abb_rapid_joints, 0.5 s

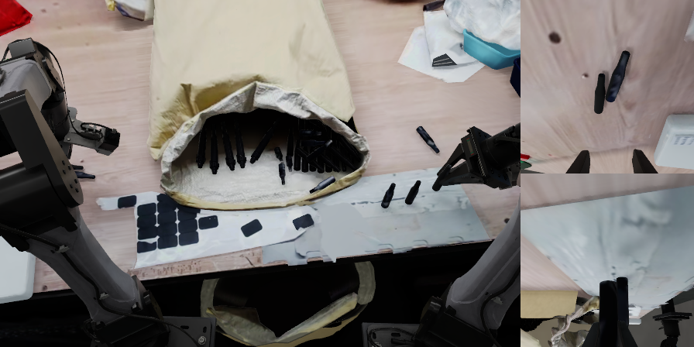R joints -30 112 78 -75 -30 52, 291 -293 69, 1 59 -81, -100 -3 -4, 14. L joints 27 104 80 -50 -16 114, 327 457 102, 9 37 -92, -99 -6 -13, 36. Camera -119 -2 717, 54 8 -84, 4 -100 -6
T_ROB_R: MoveAbsJ [-30.0,111.9,78.4,-75.0,-30.2,52.2], vmax, fine, tool0;
T_ROB_R: g_MoveTo 14.0;
T_ROB_L: MoveAbsJ [27.0,103.8,80.0,-50.3,-16.0,114.1], vmax, fine, tool0;
T_ROB_L: g_MoveTo 35.8;

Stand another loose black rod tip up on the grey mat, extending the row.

T_ROB_R: MoveAbsJ [-30.5,111.7,78.3,-77.6,-30.8,52.9], vmax, fine, tool0;
T_ROB_R: g_MoveTo 0.0;
T_ROB_L: MoveAbsJ [24.7,111.4,80.8,-49.3,-21.0,114.4], vmax, fine, tool0;
T_ROB_L: g_MoveTo 36.2;
